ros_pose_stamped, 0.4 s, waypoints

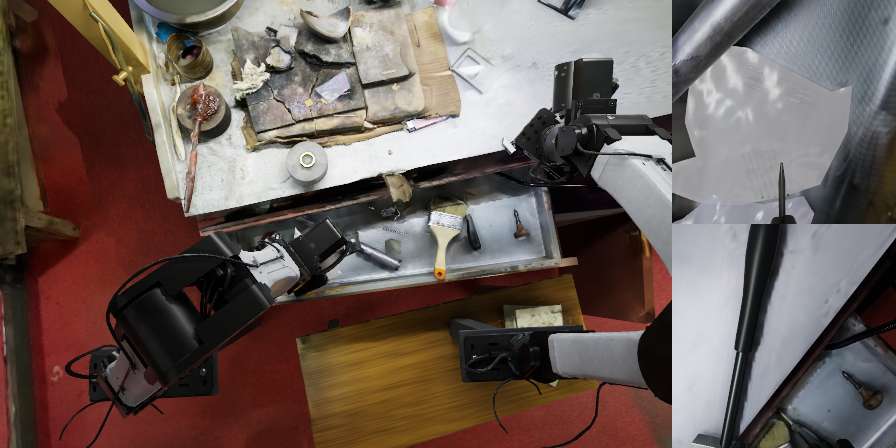R 346 -359 46, 25 -22 -94, -67 -74 -1, 41. L 169 51 -137, 2 -13 -99, -94 -34 3, 2. Camera 142 1 753, 12 -1 -99, -5 -100 0
right_pose: {position: {x: 0.3458, y: -0.3594, z: 0.0462}, orientation: {x: 0.918, y: -0.357, z: 0.160, w: 0.059}}
right_gripper: {position: 0.0415}
left_pose: {position: {x: 0.1694, y: 0.0508, z: -0.1366}, orientation: {x: 0.817, y: -0.573, z: 0.043, w: 0.047}}
left_gripper: {position: 0.0017}

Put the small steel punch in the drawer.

right_pose: {position: {x: 0.3687, y: -0.3605, z: 0.0608}, orientation: {x: 0.883, y: -0.426, z: 0.175, w: 0.093}}
right_gripper: {position: 0.0409}
left_pose: {position: {x: 0.1773, y: 0.0417, z: -0.1549}, orientation: {x: 0.816, y: -0.573, z: 0.063, w: 0.046}}
left_gripper: {position: 0.0000}
